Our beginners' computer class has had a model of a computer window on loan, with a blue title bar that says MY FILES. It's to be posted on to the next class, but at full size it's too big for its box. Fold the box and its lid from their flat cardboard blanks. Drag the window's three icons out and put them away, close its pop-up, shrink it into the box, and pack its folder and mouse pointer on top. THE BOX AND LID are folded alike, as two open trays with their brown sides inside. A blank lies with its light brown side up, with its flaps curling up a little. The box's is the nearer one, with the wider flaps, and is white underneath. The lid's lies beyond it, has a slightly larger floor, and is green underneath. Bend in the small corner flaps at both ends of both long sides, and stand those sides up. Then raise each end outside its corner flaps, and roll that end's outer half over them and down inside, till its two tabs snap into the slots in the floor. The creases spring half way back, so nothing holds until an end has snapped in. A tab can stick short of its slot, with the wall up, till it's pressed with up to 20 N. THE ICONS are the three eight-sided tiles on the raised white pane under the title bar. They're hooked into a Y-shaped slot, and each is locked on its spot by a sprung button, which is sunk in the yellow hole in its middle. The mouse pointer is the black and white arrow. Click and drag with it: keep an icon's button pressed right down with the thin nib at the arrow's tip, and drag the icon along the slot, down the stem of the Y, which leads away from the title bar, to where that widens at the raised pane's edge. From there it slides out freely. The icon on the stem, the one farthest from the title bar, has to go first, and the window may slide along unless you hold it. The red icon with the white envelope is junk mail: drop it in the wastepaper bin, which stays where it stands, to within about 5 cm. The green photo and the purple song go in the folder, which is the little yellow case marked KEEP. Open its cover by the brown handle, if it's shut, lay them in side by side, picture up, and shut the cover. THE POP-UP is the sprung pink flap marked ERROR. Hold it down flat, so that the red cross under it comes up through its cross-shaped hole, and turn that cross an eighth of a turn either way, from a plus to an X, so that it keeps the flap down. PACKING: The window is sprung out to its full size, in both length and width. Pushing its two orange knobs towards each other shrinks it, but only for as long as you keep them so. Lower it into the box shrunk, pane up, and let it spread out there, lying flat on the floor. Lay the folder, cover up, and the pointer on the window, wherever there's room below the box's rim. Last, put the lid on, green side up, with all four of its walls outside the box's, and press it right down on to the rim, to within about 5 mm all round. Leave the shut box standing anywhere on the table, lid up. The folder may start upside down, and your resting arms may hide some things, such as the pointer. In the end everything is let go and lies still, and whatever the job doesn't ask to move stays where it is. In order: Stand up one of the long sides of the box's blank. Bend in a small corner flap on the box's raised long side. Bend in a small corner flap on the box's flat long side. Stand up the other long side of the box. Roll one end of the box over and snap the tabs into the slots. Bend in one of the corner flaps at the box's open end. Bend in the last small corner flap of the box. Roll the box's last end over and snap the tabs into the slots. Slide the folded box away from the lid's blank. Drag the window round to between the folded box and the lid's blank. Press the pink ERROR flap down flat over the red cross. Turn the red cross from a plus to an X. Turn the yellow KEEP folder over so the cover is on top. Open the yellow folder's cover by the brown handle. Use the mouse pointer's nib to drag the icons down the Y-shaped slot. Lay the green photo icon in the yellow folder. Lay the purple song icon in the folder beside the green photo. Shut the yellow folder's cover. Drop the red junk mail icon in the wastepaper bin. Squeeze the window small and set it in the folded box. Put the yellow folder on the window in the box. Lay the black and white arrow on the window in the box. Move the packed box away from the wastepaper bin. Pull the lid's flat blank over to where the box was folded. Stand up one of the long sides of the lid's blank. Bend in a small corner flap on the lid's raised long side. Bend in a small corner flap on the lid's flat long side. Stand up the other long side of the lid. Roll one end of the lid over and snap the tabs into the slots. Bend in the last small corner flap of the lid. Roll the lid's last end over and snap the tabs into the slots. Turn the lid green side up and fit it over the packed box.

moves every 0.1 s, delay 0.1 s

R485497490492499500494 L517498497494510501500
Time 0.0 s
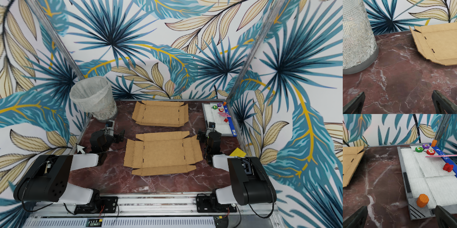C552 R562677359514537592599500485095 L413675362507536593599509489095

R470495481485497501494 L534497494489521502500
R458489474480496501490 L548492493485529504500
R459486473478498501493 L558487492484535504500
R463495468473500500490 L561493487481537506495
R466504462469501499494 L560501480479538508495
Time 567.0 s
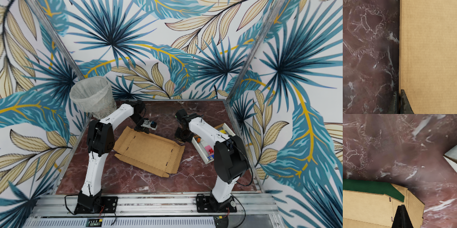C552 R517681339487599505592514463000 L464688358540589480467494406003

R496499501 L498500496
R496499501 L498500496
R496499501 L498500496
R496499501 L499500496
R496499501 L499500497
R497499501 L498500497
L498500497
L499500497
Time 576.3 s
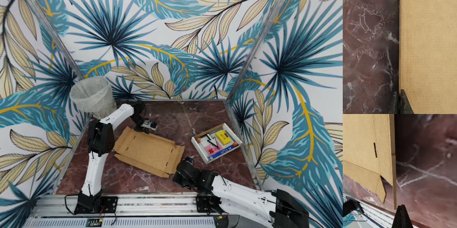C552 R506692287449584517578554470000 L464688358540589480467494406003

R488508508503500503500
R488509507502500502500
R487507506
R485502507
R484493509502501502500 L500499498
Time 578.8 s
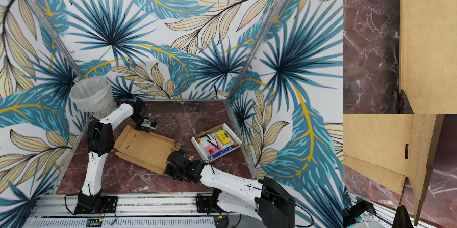C552 R495683294447583516578555470000 L464688361541590484466499406003

R505486504 L500500490495499501498
R503489503 L500500491495499501498
R501491503 L500500491495499500498
R500492503 L500500491495499500498
R499492503 L500500492495499500498
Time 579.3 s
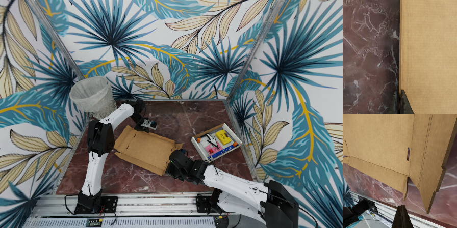C552 R496681294447583517578556470000 L464688360540590483466498406003

R499491504 L500500491495499500498
R499491504 L500500492495499500498
R498491504 L500500492496499500498
R498491504 L500500492496499500498
R498491505 L500500492496499500498
R498491505 L500499492496499500498
R498491505 L500499492496499500498
R498491504 L500499492496499500498
R498491504 L500499492496499500498
R498492504 L500499492496499500498
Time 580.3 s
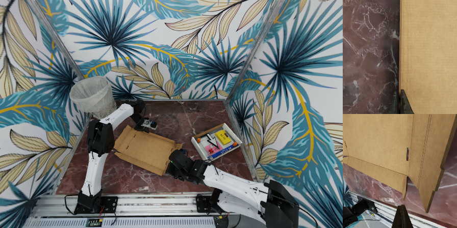C552 R496680294447583517578555470000 L464688360540590483466498406003

R499494503 L500499492496499500498
R500495503 L500500492496499500498
R500495503 L500499493496499500498
R500495503 L501499494497500500498
R499495503 L501499495497500500498
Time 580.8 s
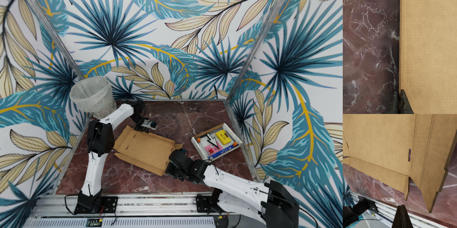C552 R496680294447583517578556470000 L463688359540590482466496406003

R500495503 L501499496
R499495503 L502499499
R500496502 L503499502
R499496502 L503499502
R500496502 L503499503
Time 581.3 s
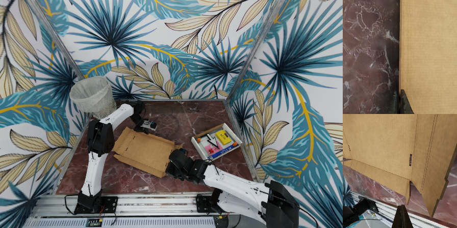C552 R496679295447583517578556470000 L463688357539590479467493406003

R500496502 L503499504
R499496502 L503499504
R499497502 L503499504
R499497502 L503499504
R499497502 L503499504
R499497502 L503499505
R499497502 L503499505
R499497502 L503499505
R500498501 L503499505
R500499501 L503499505
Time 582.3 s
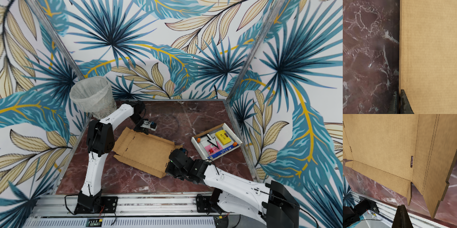C552 R496679295447583518577556471000 L463688357538590479467492406003

L503499505
L503499505
R522493497 L502499502501500499498
R544487493 L500500500500500500498
R558485495
R562495494497497496500
R554514508492494489500
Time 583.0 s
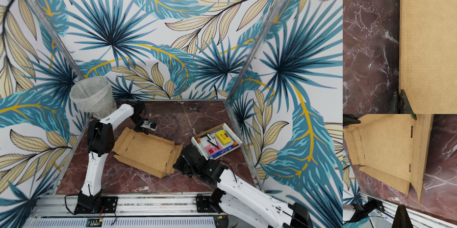C552 R508669299444578528572563470000 L463688357538590479467492406003

R544520522489491487500
R525524523491489490500
R511526518495488495500
R499533503498489500500
R495538500500492502500
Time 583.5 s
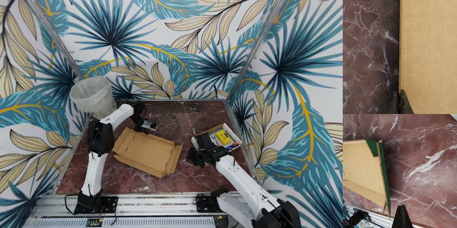C552 R524677310457588519581547465000 L463688357538590479467492406003

R494548497499495502500
R493550497498497502500
R484531503500498503500
R476513507501498504500
R471500509502499504500
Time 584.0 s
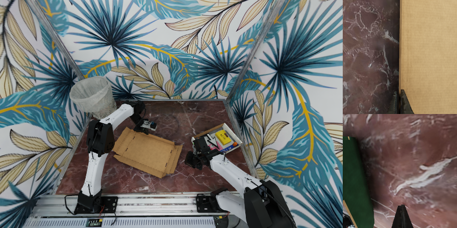C552 R523691310457589516583546468000 L463688357538590479467492406003

R472497510500501503500
R475490510500502503500
R478486509499502502500
R478488507498502501500
R477494505497502500500
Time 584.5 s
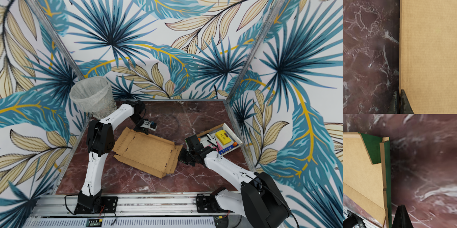C552 R513687314453586518582550472000 L463688357538590479467492406003

R498501495495502500500
R519502487495502500500
R520489472496502500500
R513478458496500500500
R496473446496497497514
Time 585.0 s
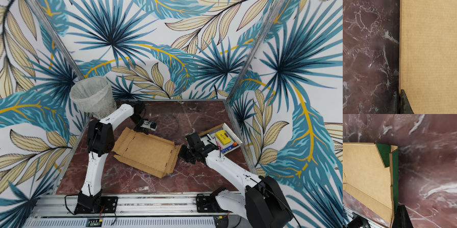C552 R514681314453586522581551471000 L463688357538590479467492406003

R490477443496498494508
R485492452501498484525
R484504465508500476518
R484513474515501471533
R487517482519503468522
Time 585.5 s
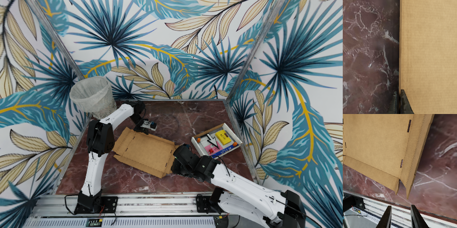C552 R504672294460589521590543488032 L463688357538590479467492406003

R488514487523504469534
R488510490526503470523
R488508489527501470534
R490507488528500470522
R499505496521502478512
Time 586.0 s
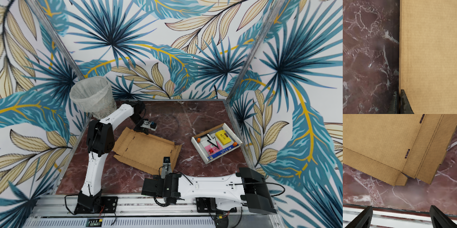C552 R493678283492590542600508503086 L463688357538590479467492406003

R510502503515504486500
R519498509509505492500
R516498508507504494500
R513499506505503495500
R511500504504502495500
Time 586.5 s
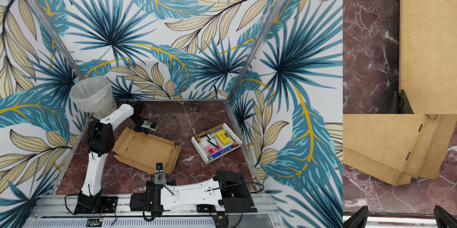C552 R491678282502585553600496503092 L463688357538590479467492406003

R510501504503502496500
R510501504503502496500
R510501503503502496500
R510501503503502496500
R510501503503502496500
R510501503503502496500
R510501503503502496500
R509501503503501496500
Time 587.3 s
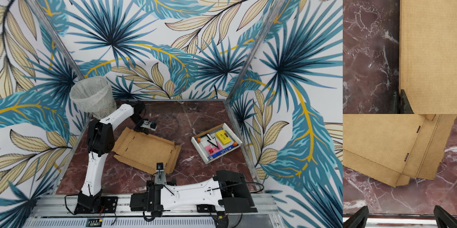C552 R492678283503584554600495502092 L463688357538590479467492406003

R507502503502501496500
R505502502501500497500
R504503501
R503503500
R503503500
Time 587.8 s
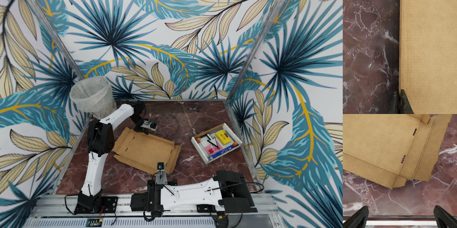C552 R493678283505583556600494501092 L463688357538590479467492406003

R503503500
R503503500
R503503500
R503503500
R503503500
R502503500
R502503500
R502503500
R502502500
R502502500
R502502500
R502502500
R502502500
R502502500
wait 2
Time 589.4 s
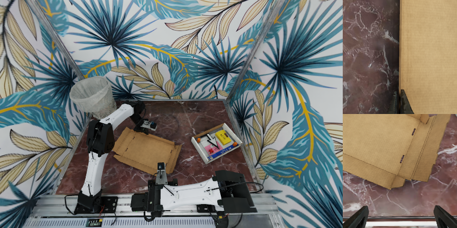C552 R494678283506583556600492501092 L463688357538590479467492406003

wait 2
R499513498
R498526496 L501499500
R496535494
R492535493
R489527495500500505500
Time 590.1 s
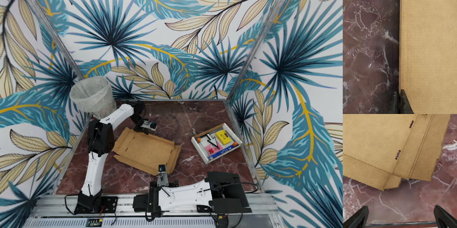C552 R496686283510582556599487501092 L463688357538590479467492406003

R488521498500500507500
R490518501499500506500
R491517503499500506500
R494511508500500504500
R496506513500501504500
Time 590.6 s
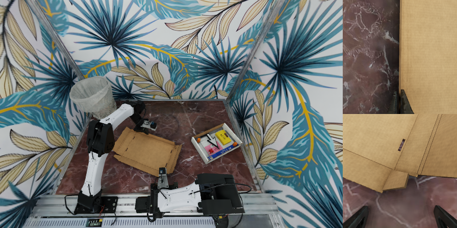C552 R496695283508582556599489501092 L463688357539590479467492406003

R498502516
R502501517
R504498515496499501500
R504494513493498501500
R502491511491497502500
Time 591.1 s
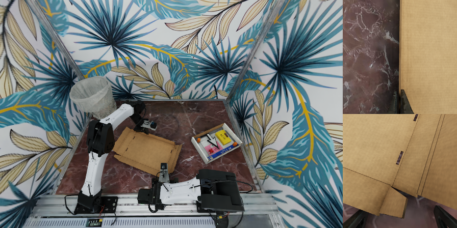C552 R496695290508582557600491498092 L463688357539590480467493406003

R501487511490496503500 L498502497
R499485513489497504500 L497502494
R498485515489497504500 L497502493497502501498
R497487511492498504500 L496502492497502501498
R495487512493496502500 L496502490496502502498
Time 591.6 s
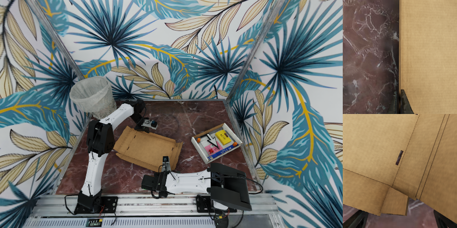C552 R499694294508589545600491502092 L464688360540590483469496405003

R494486512494495501500 L495503488495502502498
R494484514495496501500 L495503488495502502498
R493485512497497502500 L495503487495503502498
R493486513498497502495 L495503486495503502498
R493486514498496502495 L495503486495503502498
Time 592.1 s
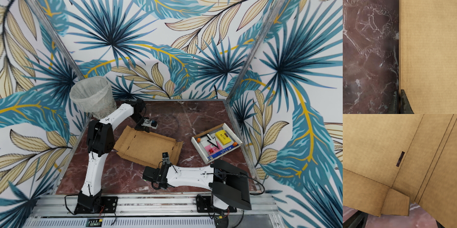C552 R500692296509592537599487508092 L464687360541590484469497405003

R493486516498495501500 L495503486495503502498
R494487516498494499500 L495503486495503502498
R493488514499496500500 L494503486494503502498
R492491511500497502500 L495503486495503502498
R491493509501499503500 L495503487495503502498
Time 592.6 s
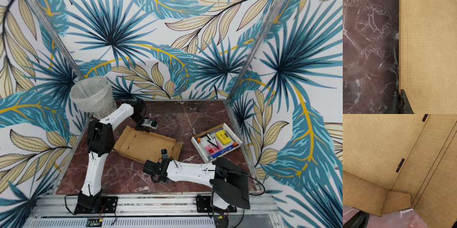C552 R500690298510594533598484514089 L464687360541590484469497405003

R491494508502500504500 L495503487495502502498
R491494508502500504500 L495502488495502502498
R491494508502501504500 L495503488495503502498
R491494508502501504500 L496502488495503502498
R491494508502501504500 L496502488495503502498
